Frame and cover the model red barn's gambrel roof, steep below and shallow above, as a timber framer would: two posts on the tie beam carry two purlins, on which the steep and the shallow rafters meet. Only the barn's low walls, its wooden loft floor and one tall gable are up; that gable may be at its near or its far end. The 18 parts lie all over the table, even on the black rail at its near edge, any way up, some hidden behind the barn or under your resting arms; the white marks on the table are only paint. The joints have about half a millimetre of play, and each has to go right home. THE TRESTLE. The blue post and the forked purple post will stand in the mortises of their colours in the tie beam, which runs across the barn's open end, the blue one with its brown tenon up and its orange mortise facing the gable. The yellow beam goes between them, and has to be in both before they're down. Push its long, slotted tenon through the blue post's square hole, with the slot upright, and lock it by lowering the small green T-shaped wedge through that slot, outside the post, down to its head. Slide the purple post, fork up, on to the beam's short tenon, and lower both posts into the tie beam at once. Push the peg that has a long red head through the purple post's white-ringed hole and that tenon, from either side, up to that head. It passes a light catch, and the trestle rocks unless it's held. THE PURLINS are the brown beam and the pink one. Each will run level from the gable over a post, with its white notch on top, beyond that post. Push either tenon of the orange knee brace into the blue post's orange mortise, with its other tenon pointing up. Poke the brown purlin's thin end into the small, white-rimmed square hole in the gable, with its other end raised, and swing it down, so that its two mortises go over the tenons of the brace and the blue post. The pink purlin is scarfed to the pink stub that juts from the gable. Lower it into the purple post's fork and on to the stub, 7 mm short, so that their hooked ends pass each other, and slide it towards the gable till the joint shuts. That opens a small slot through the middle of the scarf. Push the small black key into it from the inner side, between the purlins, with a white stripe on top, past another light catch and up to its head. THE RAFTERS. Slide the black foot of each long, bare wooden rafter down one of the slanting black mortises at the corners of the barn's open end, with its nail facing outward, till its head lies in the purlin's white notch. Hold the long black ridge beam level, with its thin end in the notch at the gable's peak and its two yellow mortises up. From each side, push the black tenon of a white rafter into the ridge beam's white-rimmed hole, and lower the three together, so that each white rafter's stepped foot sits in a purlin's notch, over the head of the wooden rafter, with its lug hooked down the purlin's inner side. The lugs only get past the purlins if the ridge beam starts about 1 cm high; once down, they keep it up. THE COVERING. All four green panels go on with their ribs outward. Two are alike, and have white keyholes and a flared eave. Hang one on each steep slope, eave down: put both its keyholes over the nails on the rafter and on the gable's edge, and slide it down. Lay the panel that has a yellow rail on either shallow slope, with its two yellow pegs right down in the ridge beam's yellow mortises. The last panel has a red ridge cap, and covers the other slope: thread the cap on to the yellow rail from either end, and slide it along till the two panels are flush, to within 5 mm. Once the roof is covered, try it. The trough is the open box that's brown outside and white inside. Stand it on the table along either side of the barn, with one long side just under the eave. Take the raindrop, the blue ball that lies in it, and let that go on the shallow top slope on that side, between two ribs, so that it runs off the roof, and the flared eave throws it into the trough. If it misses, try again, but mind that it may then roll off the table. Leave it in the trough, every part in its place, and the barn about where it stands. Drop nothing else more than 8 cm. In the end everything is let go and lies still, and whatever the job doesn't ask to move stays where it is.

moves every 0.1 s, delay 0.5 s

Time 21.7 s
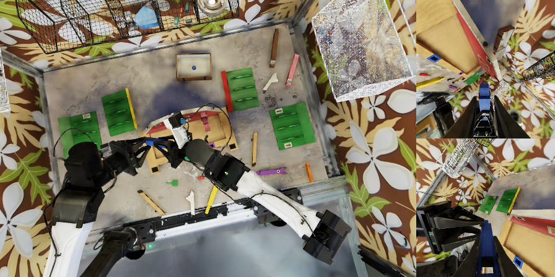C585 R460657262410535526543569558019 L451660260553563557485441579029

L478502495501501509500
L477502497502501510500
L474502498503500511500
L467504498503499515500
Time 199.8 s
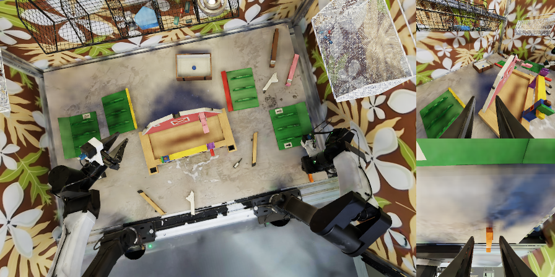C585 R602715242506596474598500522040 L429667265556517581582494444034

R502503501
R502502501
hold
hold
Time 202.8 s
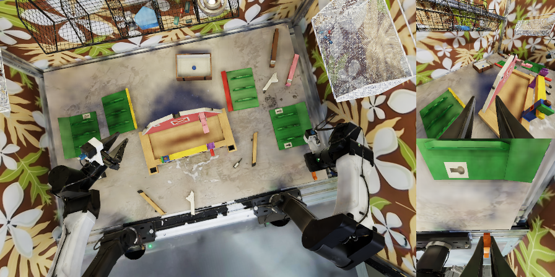C585 R597700247508598482597496525009 L429667265557517581582494444034

R455472516517503507492
R460474516517503507492
R460475516517503507492
R460475518518503507492
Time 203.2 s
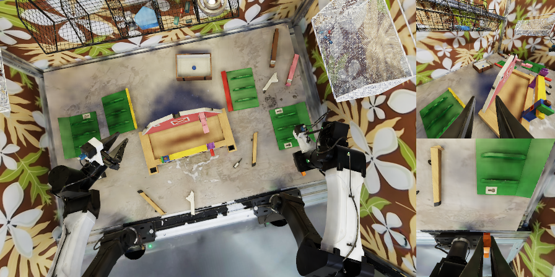C585 R581688251504600498596497528009 L429667265557517581582494444034

R457473521520503507492
R469477520518503506492
R469476522519504506492
R466475523520504506492
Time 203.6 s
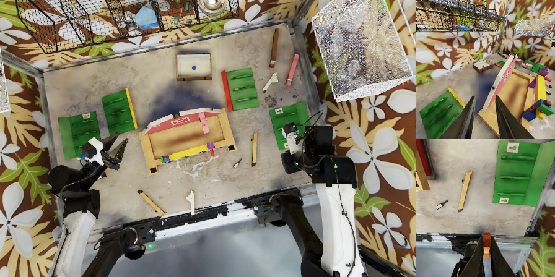C585 R568681253499600509596498529009 L429667265557517581582494444034

R458472525523502507492
R467474523520503507492
R468473524520505507492
R464472525520504507492
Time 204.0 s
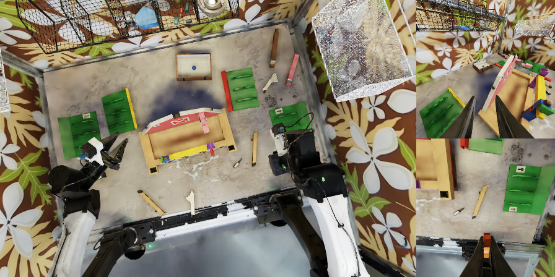C585 R556677254494598520595500530009 L429667265557517581582494444034

R455470526521503507492
R466474524518503507492
R466475524514505507492
R462474523511505506492
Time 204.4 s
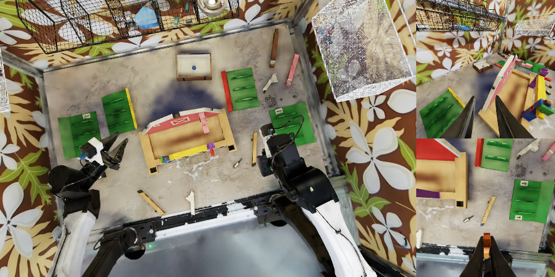C585 R546673256491595531595499531009 L429667265557517581582494444034

R452472523510503506492
R462477519509503506492
R464479517508504506492
R462478516508504505492
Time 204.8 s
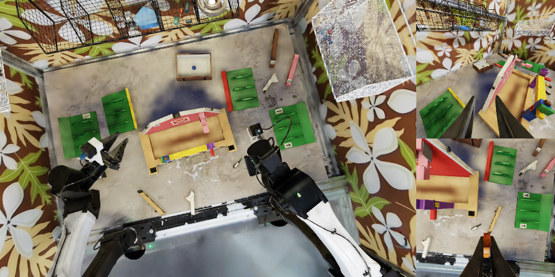C585 R536669259488591541595498532009 L429667265557517581582494444034

R452477516507502505492
R463482513506502505492
R466485511506503504492
R464484511506503504492
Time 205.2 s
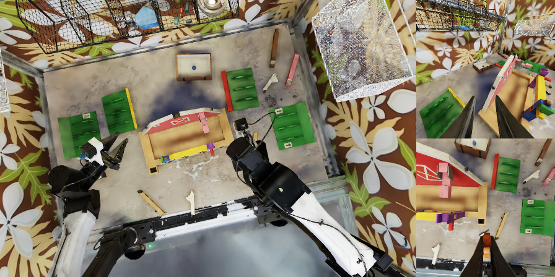C585 R525666262488590543595498531009 L429667265557517581582494444034

R464484510506502504492
R461486511506502504492
R460488510505502504492
R463487509505502504492
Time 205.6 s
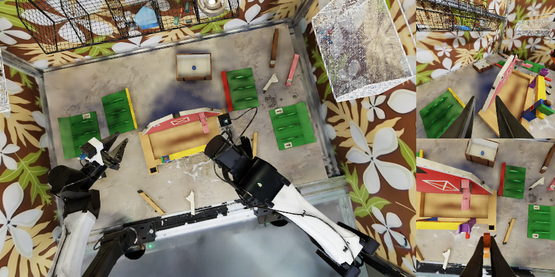C585 R513663265488589544595498530009 L429667265557517581582494444034

R460490509505501504492
R459491508505502503492
R462491507505501504492
R459494506505501504492
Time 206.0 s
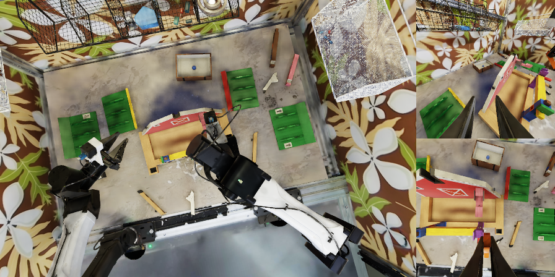C585 R503662266488588545595498530009 L429667265557517581582494444034

R459496505504501503492
R452496507505502504492
R463496506504501503492
R465501503504501502492
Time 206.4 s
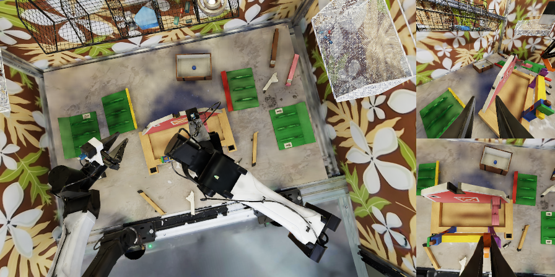C585 R491661268487588546596498529009 L429667265557517581582494444034

R464502503504502502492
R459503503505501503492
R460510500504501503492
R464514499503501502492
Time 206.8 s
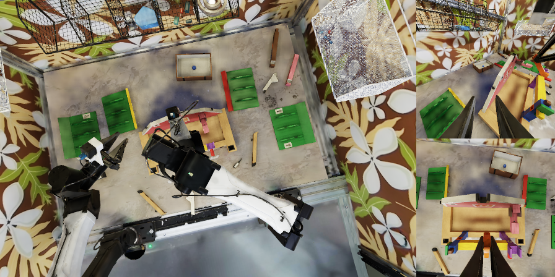C585 R478662269487588546596499530009 L429667265557517581582494444034

R475507500504501503492
R479508500504501504492
R484509498505501504492
R484509499505501504492
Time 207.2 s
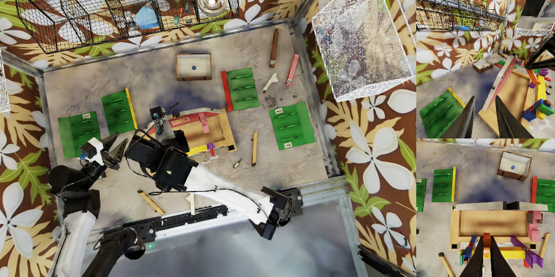C585 R467666269487588546596499529009 L429667265557517581582494444034

R485511498504501503492
R486509499505500504492
R488512500505500504492
R489511500504500503492
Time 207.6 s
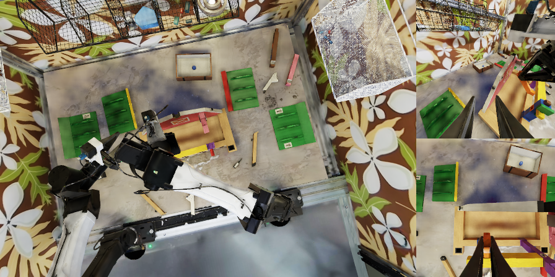C585 R462671268488588546596498529009 L429667265557517581582494444034

R488501501505500505492
R487496501506500507492
R489499500505500506492
R491498499505500505492
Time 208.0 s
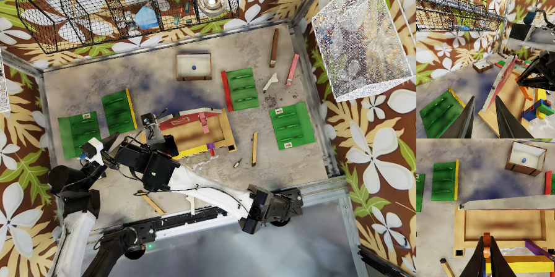C585 R460675266489588546596497529009 L429667265557517581582494444034

R490490498505500507492
R490487497505500507492
R491485498505500507492
R491482499506500507492
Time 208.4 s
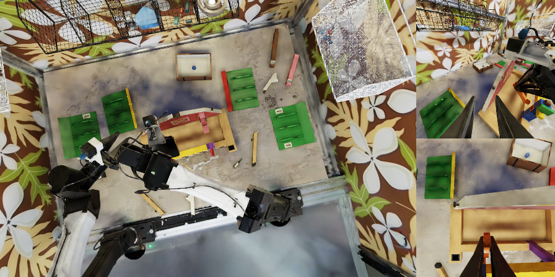C585 R460681266490589545596496529009 L429667265557517581582494444034

R492482501506500507492
R492482501506500507492
R492481501505500507492
R492480501505500507492
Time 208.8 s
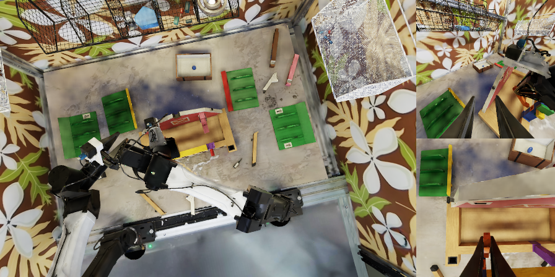C585 R460684265491589545596495528009 L429667265557517581582494444034

R493481501505500506492
R495486501504500504492
R498494501
hold
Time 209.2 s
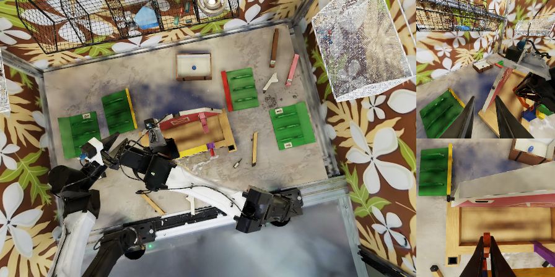C585 R460684265491589545596496528009 L429667265557517581582494444034

R500504501
R500504500
R500504500
R500504500
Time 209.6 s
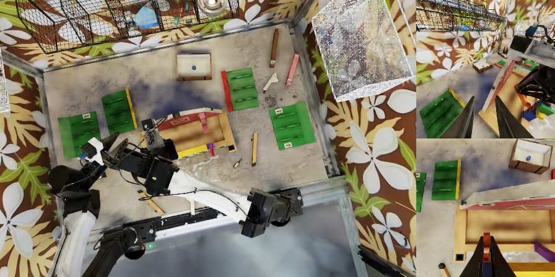C585 R458679264485586549596500529009 L429667265557517581582494444034

R500504500
R500504500
R500504500
R500503500
R500503500
R500503500
R500503500
R500503500
R500503500
R500503500
R500502500
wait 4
R500500501
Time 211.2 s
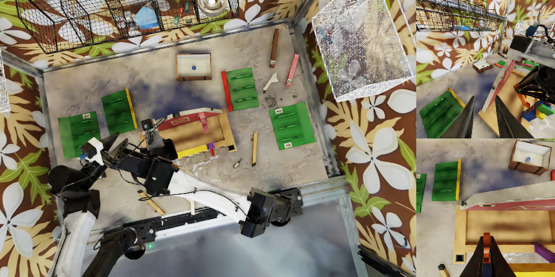C585 R458679265486586550596500528009 L429667265557517581582494444034

R501501501
R501501499
R502501496
R502501494
R503501491
R503501492
R502499494
R501495496
R501494497
R501494498
R501494498
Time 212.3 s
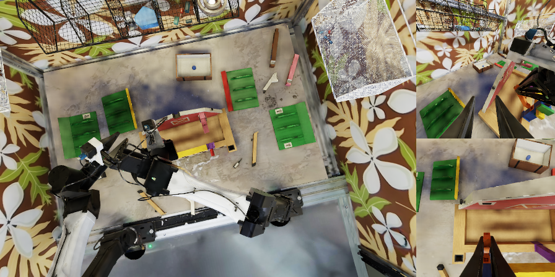C585 R458680264487586549596499528009 L429667265557517581582494444034

R501494498
R501493498
R501491499
R501493499
R500496499
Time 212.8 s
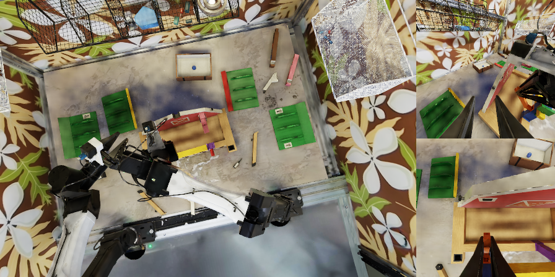C585 R459681263487586549596498528009 L429667265557517581582494444034

hold
R500503500
R501503501
R501503501
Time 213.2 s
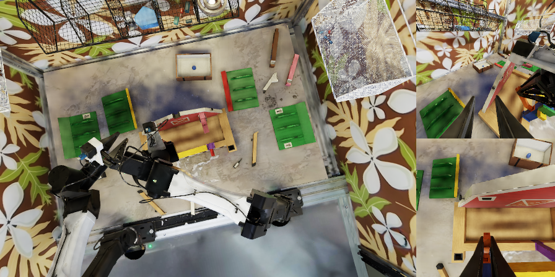C585 R459680263486586549596499528009 L429667265557517581582494444034

R501503501
R501503501
R501503501
R501503501
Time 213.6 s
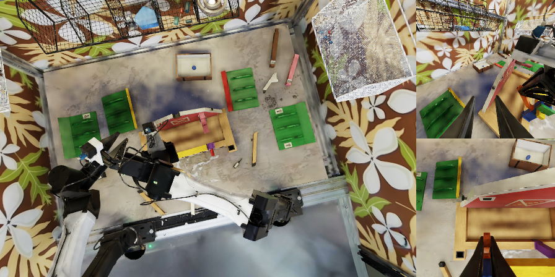C585 R459679262485586550596500528009 L429667265557517581582494444034

R500502501
R500502501
R500502500
R500502501
R500502500
hold
R500502498
R501502496
R502502494
R502502492
R503502490
R503502489
R504504486497499499492
R504506484495498498492
R504506484495498498492
R504506485495498498492
R504506485495498498492
R504506485495498497492
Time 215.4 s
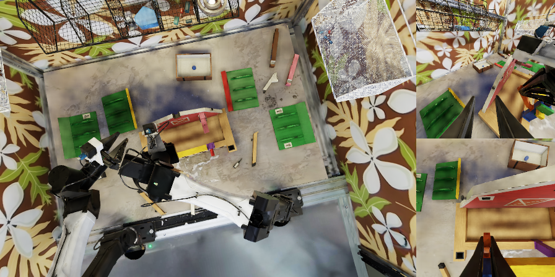C585 R459679262485585551596500527009 L429667265557517581582494444034

R503506485495497497492
R503506486495497497492
R503506486495498498492
R503506489496498498492
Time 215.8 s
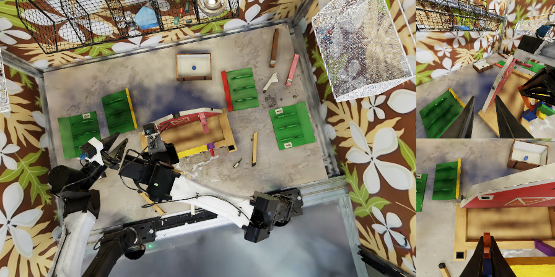C585 R459679262485585551596500527009 L429667265557517581582494444034

R503505493497499498492
R500500500500500500492
R500500500
hold
hold
